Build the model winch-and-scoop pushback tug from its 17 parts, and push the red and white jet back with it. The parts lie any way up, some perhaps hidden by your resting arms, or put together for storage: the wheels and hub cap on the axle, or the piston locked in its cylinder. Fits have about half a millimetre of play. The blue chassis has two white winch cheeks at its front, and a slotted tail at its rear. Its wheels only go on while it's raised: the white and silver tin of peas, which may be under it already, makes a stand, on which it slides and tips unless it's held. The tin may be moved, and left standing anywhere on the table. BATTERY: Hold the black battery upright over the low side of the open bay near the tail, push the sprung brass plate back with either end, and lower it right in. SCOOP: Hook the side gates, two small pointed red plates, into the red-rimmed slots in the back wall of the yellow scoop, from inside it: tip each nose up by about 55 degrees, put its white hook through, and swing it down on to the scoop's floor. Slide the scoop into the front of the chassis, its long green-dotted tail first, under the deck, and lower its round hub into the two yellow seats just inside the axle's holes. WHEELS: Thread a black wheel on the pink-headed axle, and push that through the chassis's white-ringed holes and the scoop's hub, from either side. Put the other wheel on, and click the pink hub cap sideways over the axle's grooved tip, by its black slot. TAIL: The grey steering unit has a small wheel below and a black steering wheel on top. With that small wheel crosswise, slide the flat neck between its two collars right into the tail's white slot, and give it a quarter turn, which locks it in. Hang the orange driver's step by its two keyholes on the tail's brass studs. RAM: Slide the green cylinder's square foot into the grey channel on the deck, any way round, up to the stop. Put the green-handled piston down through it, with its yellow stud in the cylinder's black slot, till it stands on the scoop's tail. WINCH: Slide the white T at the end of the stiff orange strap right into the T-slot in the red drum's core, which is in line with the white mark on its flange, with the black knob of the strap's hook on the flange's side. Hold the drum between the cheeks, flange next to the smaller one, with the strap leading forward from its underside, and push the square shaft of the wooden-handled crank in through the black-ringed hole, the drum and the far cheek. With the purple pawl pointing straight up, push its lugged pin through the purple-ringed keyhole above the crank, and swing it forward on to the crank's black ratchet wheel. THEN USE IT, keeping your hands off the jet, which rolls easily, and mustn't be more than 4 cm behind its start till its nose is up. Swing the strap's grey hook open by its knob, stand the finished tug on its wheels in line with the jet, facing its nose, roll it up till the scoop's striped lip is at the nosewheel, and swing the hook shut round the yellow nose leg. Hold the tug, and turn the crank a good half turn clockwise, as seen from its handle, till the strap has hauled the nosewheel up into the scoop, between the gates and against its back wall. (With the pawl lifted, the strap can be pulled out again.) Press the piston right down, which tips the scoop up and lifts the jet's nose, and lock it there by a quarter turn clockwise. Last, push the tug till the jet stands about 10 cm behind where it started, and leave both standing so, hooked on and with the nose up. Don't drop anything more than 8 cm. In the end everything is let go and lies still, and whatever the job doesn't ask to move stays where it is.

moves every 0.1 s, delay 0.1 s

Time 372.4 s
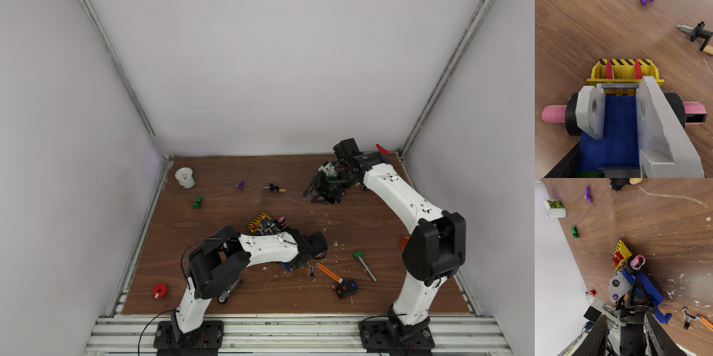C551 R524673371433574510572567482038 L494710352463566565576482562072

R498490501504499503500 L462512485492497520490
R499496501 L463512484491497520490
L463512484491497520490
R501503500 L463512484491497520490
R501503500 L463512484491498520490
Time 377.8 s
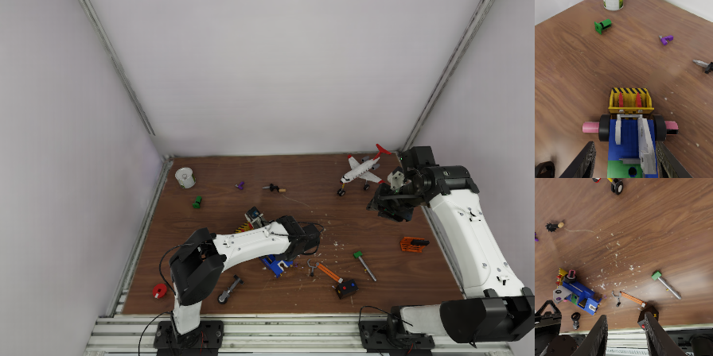C551 R573662349477592531586534462038 L480689348450563559575498566052

R573489455499508473500 L462494521496514503500
R572489455499508474500 L465504526497517501500
R561490461498506477500 L469509530497519500500
R550491468498503480500 L475510532498521498500
R529494480498499486500 L479509535498523497500
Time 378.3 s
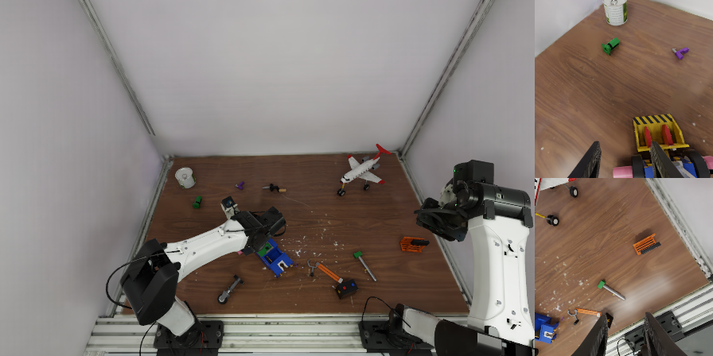C551 R603657333512594532584508446038 L457689355454565561582506556046

R514496490499496492500 L481509536498524496500
R504497495499496495500 L483507538499525495500
R501497497500497497500 L484506538500526495500
R501497498500498497500 L485505539501527495500
R501497498501498498500 L485503539502528495500
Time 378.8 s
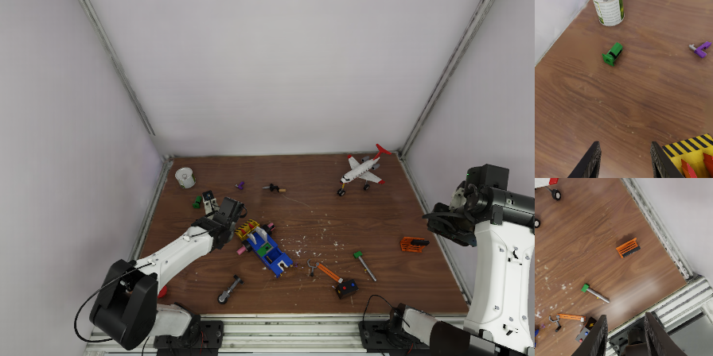C551 R607657331517594531585502447038 L439696364465571562591509541046

R500497498 L485501540503528494500
R500497498 L485500541503529494500
L485501541504529495500
L484505541503529496500
L483502542504529496500
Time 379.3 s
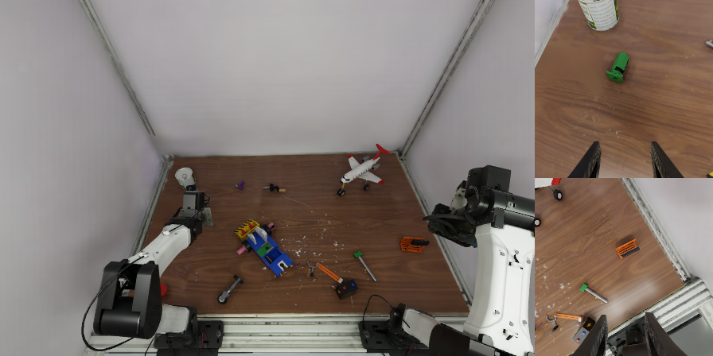C551 R606656330518593532586501449038 L423702372481577561598507521046

L482495546506529496500
L486497544509526496500
L491502539509524496500
L501509530509520497500
L507510525509515497500
